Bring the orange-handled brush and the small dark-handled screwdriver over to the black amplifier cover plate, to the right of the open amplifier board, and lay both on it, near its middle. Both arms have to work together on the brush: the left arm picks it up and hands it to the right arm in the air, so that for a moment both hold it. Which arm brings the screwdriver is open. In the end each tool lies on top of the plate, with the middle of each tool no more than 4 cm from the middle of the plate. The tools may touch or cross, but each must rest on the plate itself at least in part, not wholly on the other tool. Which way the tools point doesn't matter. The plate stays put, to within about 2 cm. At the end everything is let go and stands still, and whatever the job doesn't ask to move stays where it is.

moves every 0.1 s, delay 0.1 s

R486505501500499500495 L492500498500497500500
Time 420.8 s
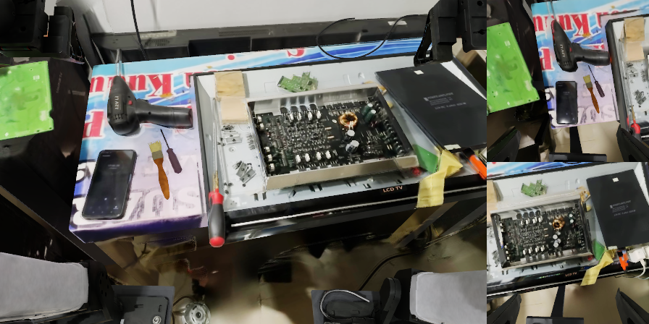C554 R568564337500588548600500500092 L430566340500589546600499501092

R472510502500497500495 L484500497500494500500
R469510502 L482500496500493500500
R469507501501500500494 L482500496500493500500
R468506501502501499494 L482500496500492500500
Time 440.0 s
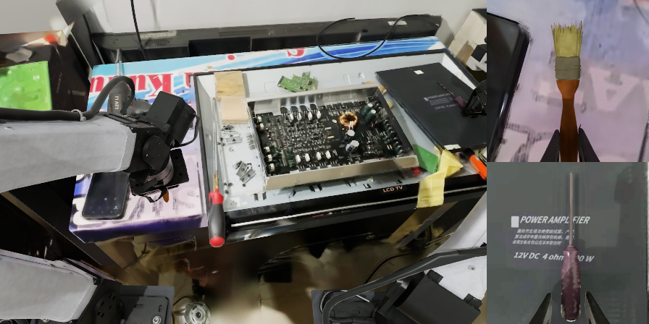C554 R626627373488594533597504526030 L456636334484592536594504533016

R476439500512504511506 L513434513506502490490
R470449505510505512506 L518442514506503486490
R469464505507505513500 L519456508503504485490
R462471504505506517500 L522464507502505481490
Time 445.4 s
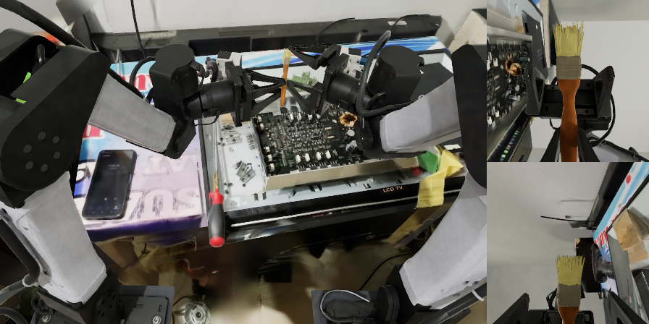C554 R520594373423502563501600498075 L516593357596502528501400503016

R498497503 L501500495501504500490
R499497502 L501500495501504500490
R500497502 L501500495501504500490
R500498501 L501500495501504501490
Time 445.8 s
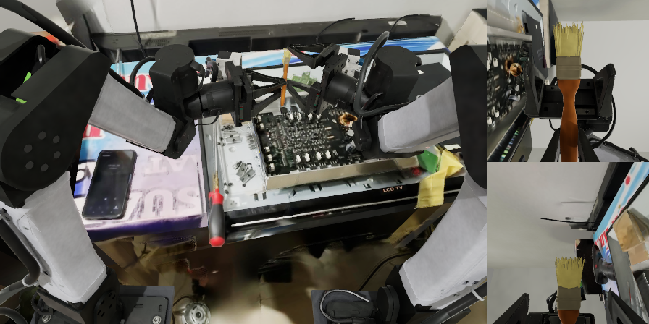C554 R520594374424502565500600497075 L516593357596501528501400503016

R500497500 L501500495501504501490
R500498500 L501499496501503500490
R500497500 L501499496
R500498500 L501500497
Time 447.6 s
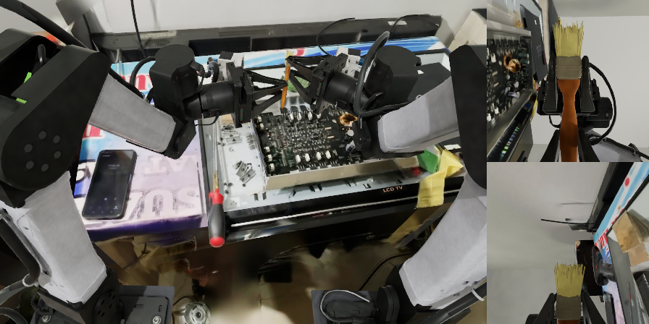C554 R520594374424502565500600497025 L517593356597501525501400503016

R499497499501500500478
R499497499501500500478
R500497499501500500478
R500497499
R499497499
R499497499
R500497499
R499497499
R500497499
R500497499
R499497499
R499497499
R500497499
R500497499
R499497499
R499497499
R500497499
R500497499
R499497499
R499497499
R500497499
R500497499
R500497499
R499497499
R500497499
R500497499
R499497499
R499497499
R500497499 L500500500500500500527
R500497499 L500500500500500500527
R499497499 L500500500499500500520
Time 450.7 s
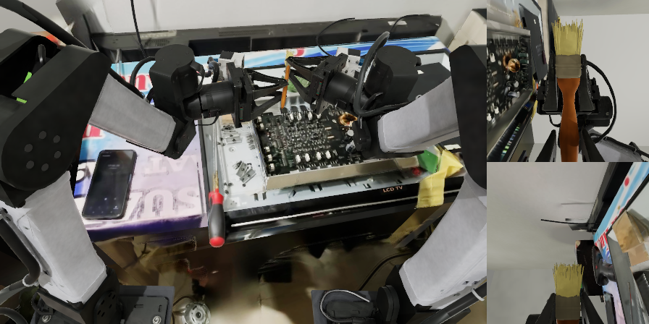C554 R520594374424502565500600497023 L517593356597501524501400501031

R499497499 L499500503
R500497499 L499500505498497500500
R500497499 L499499506498496500500
R514498498501499499490 L489499504498496500500
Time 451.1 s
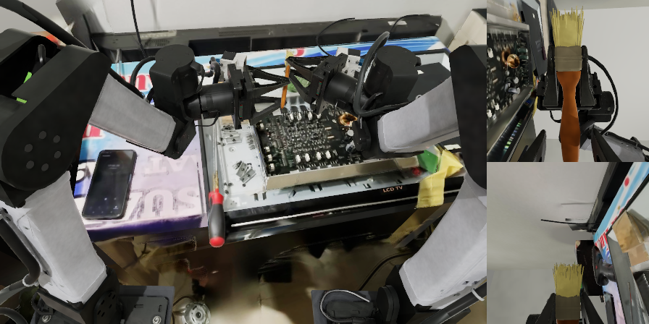C554 R520594374424502565500600497023 L517594354598501521501400501041

R529498496501499497490 L478498502498496499500
R528498496501498497490 L479497501498496499500
R530495497504495491490 L476491501500495498500
R531493499505492485490 L475486499501496498500
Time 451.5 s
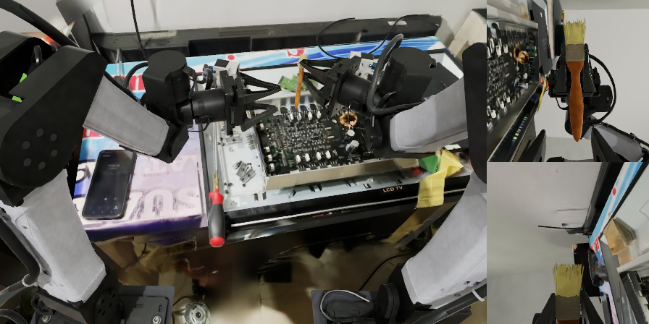C554 R527597375426507567501600491023 L513597353598504521503400504041

R530488500509492484490 L475487500501496498500
R531481501515490481490 L484488502501496498500
R532484502515488478490 L492490503500496498500
R526484501516489481490 L495490504501496498500
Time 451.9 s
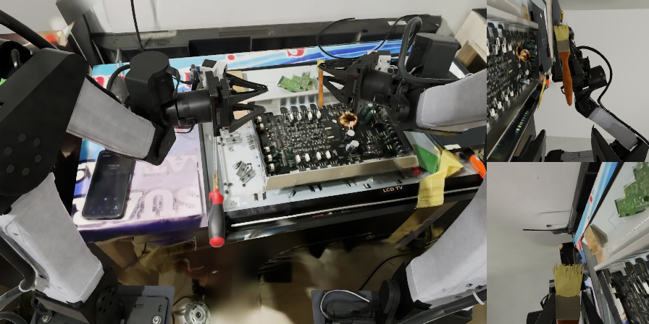C554 R538601376425522562514597482023 L508596352598503520502400503041

R529483504520488479490 L494490506501495498500
R532491505515488478490 L495490506500495498500
R529494506515490482490 L495491506500495499500
R532497509517489480490 L494491507500495499500
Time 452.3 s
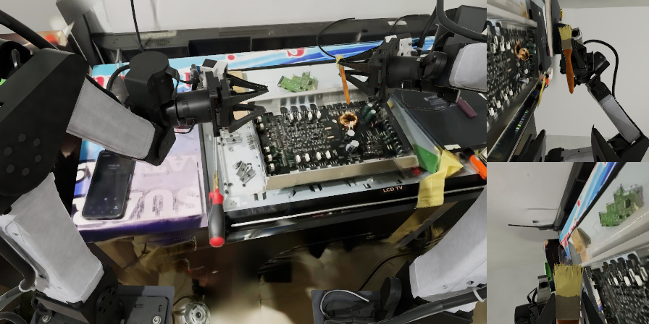C554 R549598378425534556532594486023 L508595351598502520502400502041

R535500509512489479490 L494490507500495498500
R531500509512491481490 L494490507500494498500
R536501512514491478490 L495491507500494498500
R538503510511491478490 L495491507500494498500
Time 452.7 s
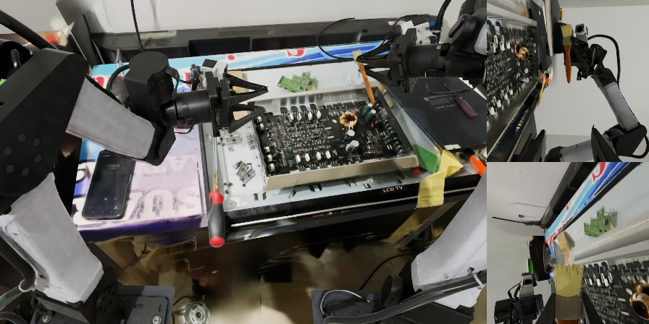C554 R558599380426544551548587493023 L508596351598502519502400502041

R534504510510492481490 L495491508499494499500
R537507510509492480490 L495491508499494499500
R540508509506492479490 L495491508499494499500
R534508508506493482490 L495489508500494498500
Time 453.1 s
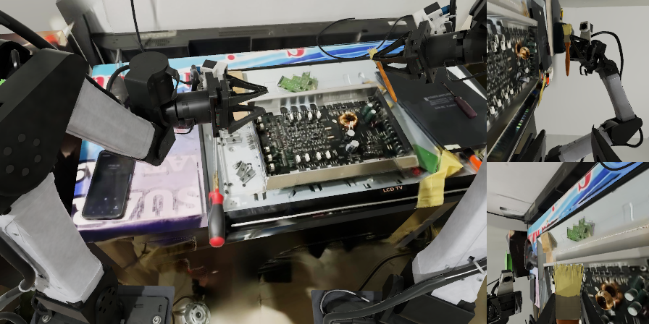C554 R568599383432556548564577500023 L508596351598503519502400503041

R538511508506493481490 L495490508500494498500
R539512508504492480490 L495490508500494498500
R533511507504494484490 L495490508500494498500
R536514506503494482490 L495490508500494498500
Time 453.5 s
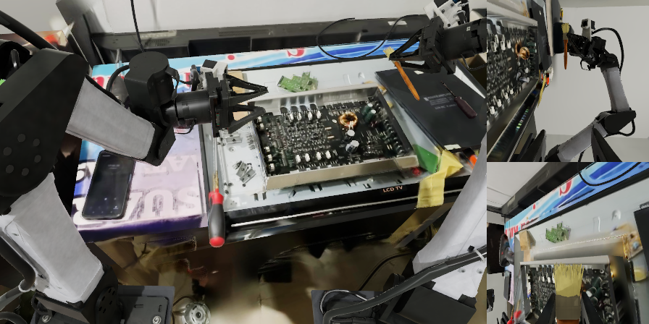C554 R579602387441567546577564507023 L508596351598503519502400503041

R538516505502493480490 L495490508500494498500
R532513505502494484490 L495490508500494498500
R534518504501494483490 L495490508500494498500
R537520504500494481490 L495491508500494498500
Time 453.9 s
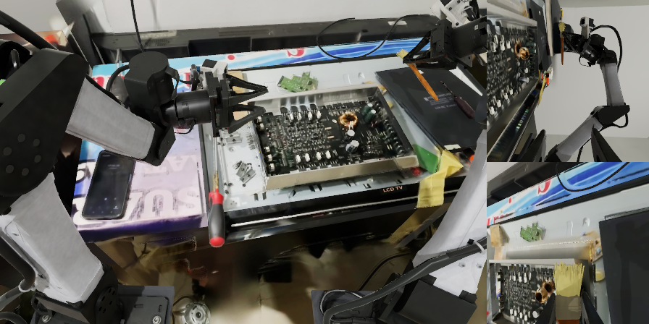C554 R588605390452576544587548513023 L508595351598502519502400502041

R531517503500495485490 L495492508499494499500
R533521501499494484490 L496495506498495499500
R536524502500494482490 L497496505498496499500
R530520502500495485490 L497498505498496500500
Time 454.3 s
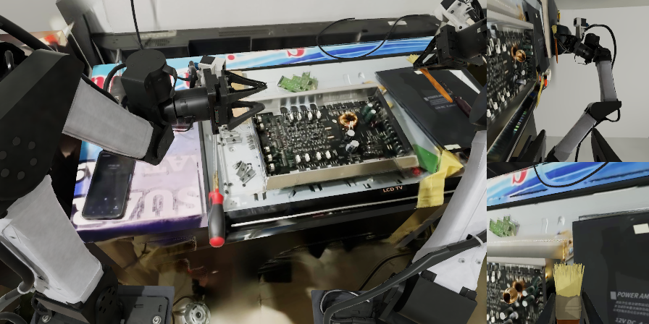C554 R597610392463583542593532518023 L507594351598501520501400501041

R532523501499495484490 L497498505498496500500
R535525504500494481490 L497498505498496500500
R529521503500495485490 L497498505499496499500
R527523499499495487490 L497499505499496499500
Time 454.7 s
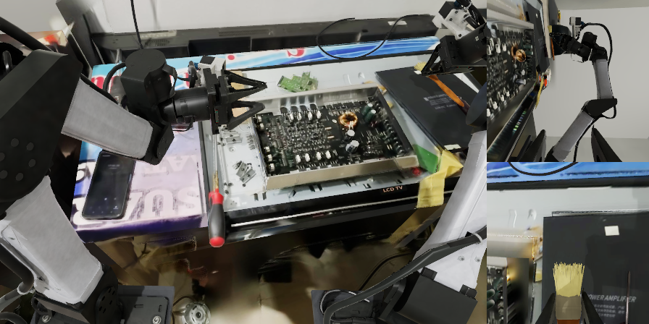C554 R605617394477588541596515523023 L507593351598501521501400501041

R527524499499495487490 L497499505498496500500
R521527498499496490490 L497500506498497500500
R512533493496498496490 L497499506498497500500
R505534490495499500490 L497498506498497499500
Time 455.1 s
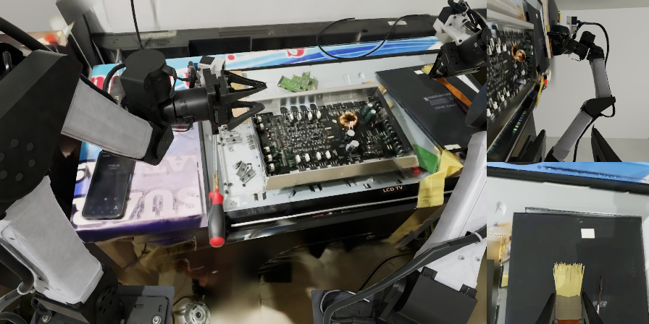C554 R612620397488589543596501527023 L507594351598501521501400501041

R503529492497499501490 L498498505498497499500
R502525492497500502490 L498499505498496500500
R502520491497500502490 L498499506499496500500
R502515493 L498498505499497500500
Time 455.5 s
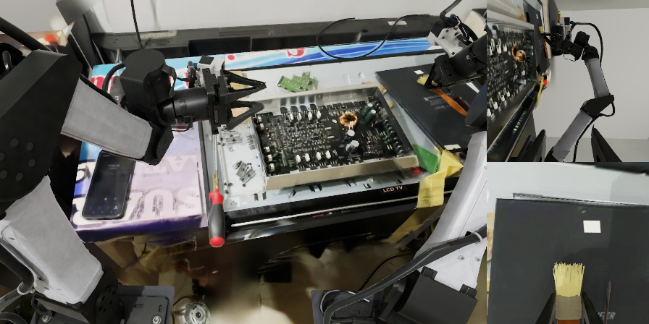C554 R612627396489591541596500527023 L507594351598501521501400501041

R502514493 L498498505499497500500
R502512493498500502514 L498498505499497499500
R502511493498500502514 L498498505499497499500
R502511493498500502512 L498498505499497500500
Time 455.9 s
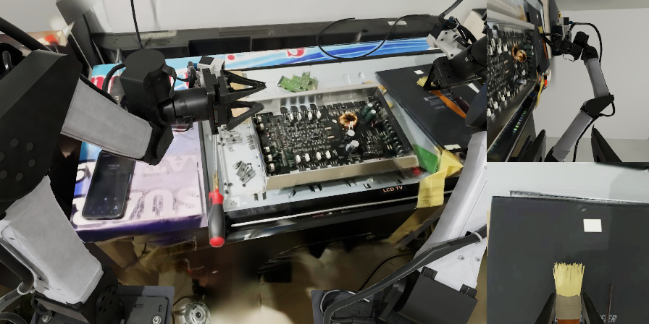C554 R612628396489591541596499527029 L507594351598501521501400501041

R502511493 L498499505498497500500
R502511493 L498499505498497500500
R502511493 L498498505499497499500
R502497491 L498498505499497499500
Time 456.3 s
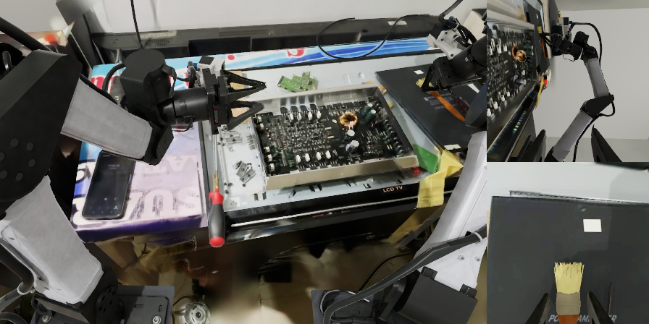C554 R613628396489591540596499527035 L507594351598501521501400502041

R502480490 L498498505499497500500
R504466487500499501509 L498499505498497500500
R509456490503499500509 L498499506498496500500
R509453489504499499500 L498498506499496500500
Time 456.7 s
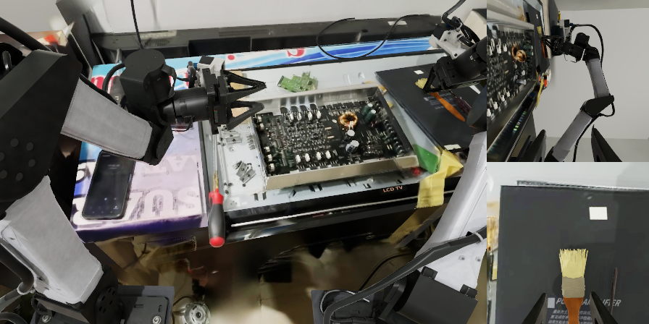C554 R612626391486593535596504527042 L507594351598501521501400501041

R508458495506499498500 L498498505499497500500
R505462494506499499516 L498498505499497499500
R503461492505499499516 L498498505499497499500
R504459491506499499508 L498498505499497500500
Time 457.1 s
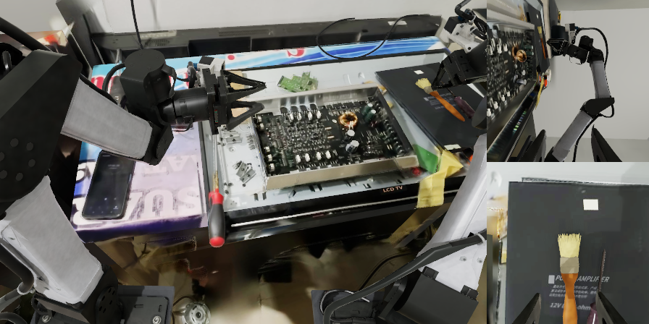C554 R614620388486593534596505527055 L507594351598501521501400501041

R505458493507499498500 L498499505498497500500
R504461494507499498500 L498499505498497500500
R503464495507499499500 L498498505499497499500
R502467495506499499500 L498498505499497499500
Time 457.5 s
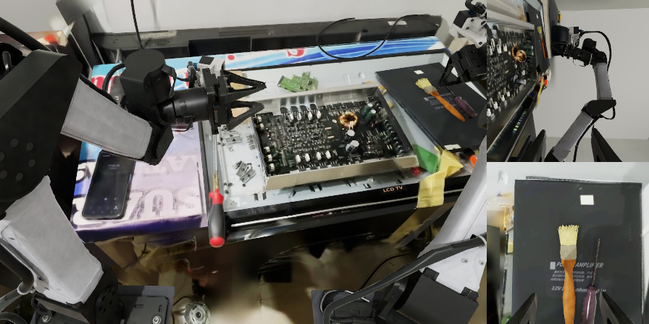C554 R616616385487593534596504527059 L507594351598501521501400502041

R501467495506499499500 L498498505499497500500
R501467496506499499500 L498499505498497500500
R501467497507499499500 L498499506498496500500
R501469498507499499500 L498498506499496500500
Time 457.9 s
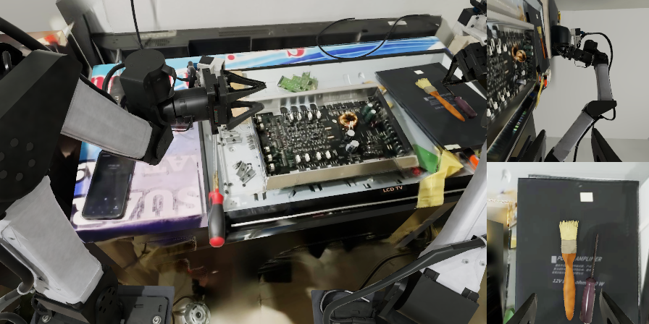C554 R616613384487593534596504527059 L507594351598501521501400501041

R500472499506499500500 L498498505499497500500
R500475499506499500500 L498498505499497499500
R500477501506499500500 L498498505499497499500
R500480500505499500500 L498498505499497500500
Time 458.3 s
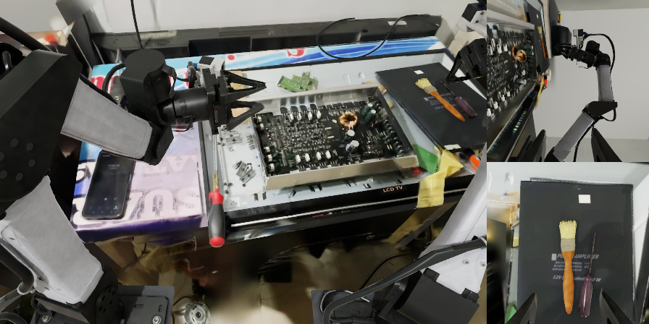C554 R616611383487593535596503527059 L507594351598501521501400501041

R499480500505499500500 L498499505498497500500
R499480500505499500500 L498499505498497500500
R499481500505499500500 L498498505499497499500
R499481500505499500500 L498498505499497499500
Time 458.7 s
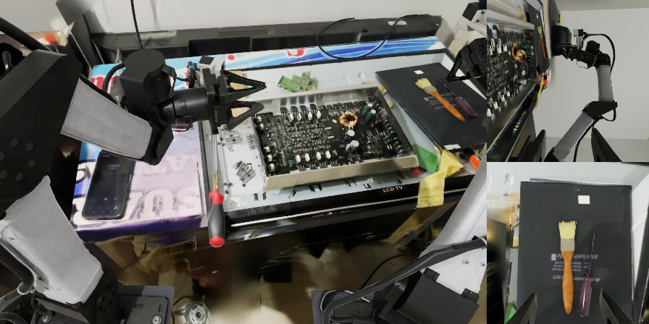C554 R616611384488593535596503527059 L507594351598501521501400502041

R499481500505499500500 L498498505499497500500
R499481500505500500500 L498499505498497500500
R499481500505500500500 L498499506498496500500
R499482499504500500500 L498498506499496500500
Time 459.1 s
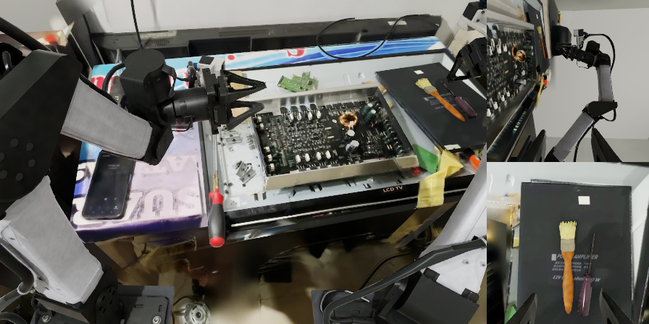C554 R616610384487593536596503527059 L507594351598501521501400501041

R499485499504500500500 L498498505499497500500
R500486499504500500500 L498498505499497499500
R499487499503500501500 L498498505499497499500
R499488498 L498498505499497500500
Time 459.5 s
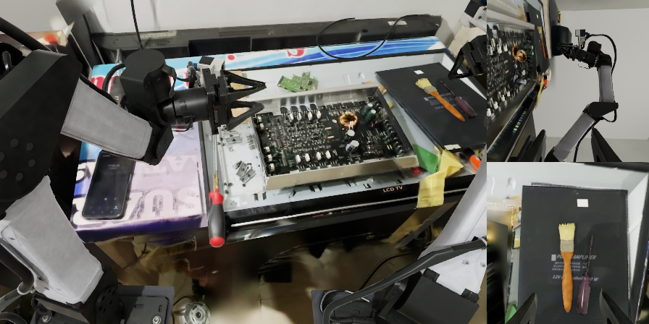C554 R616609384488592537596502527059 L507594351598501521501400501041

R499489499 L498499505498497500500
R500489500503499500500 L498499505498497500500
R500490500503500500500 L498498505499497499500
R500490500503500501500 L498498505499497499500
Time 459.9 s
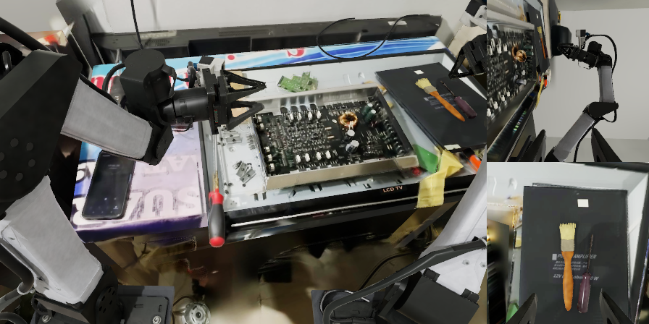C554 R616608384488592537596502527059 L507594351598501521501400502041

R499491499 L498498505499497500500
R499490500 L498499505498497500500
R499491499 L498499505498497500500
R500491499 L498498506499496500500
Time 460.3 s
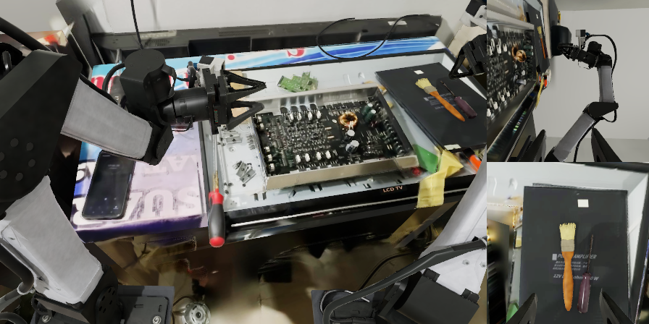C554 R616608384488592537596502527059 L507594351598501521501400501041

R499491499 L498498506499496500500
R499491499 L498498505499497499500
R499491499 L498498505499497499500
R499491499 L498498505499497500500
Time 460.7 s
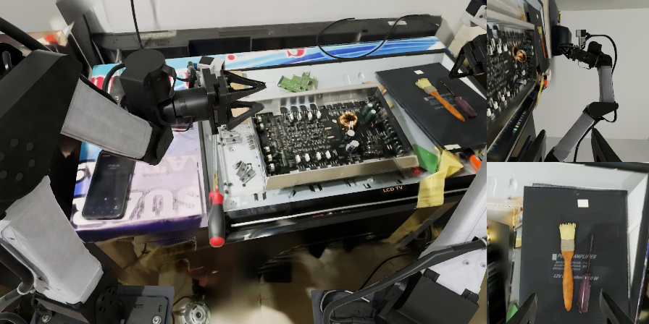C554 R616608384488592537596502527059 L507594351598501521501400501041

R499491499 L498499505498497500500
R499491499 L498499505499497500500
R499491499 L498498505499497499500
R499491499 L498498505499497499500
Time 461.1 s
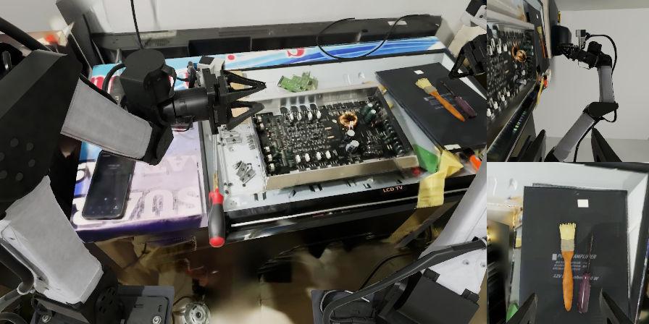C554 R616608384488592537596502527059 L507594351598501521501400502041

R499491499 L498498505499497500500
R499492499 L498500505498497500500
R499494500 L498499505498497500500
R499497500 L498499505499497500500
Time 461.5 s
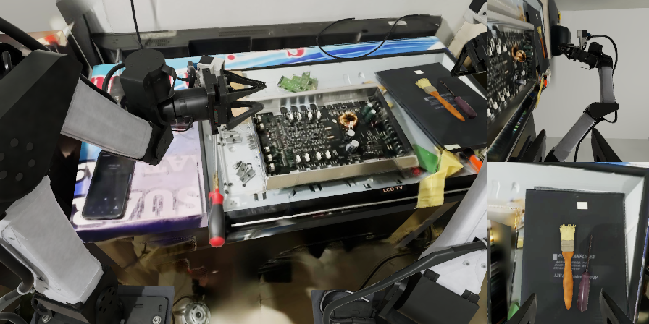C554 R616606383487591539596502527059 L507593351598501521501400501041

L498498505499497500500
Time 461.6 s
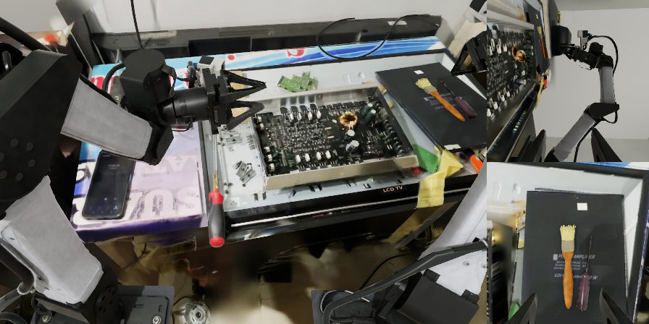C554 R616606384487591539596502527059 L507594351598501521501400501041

done
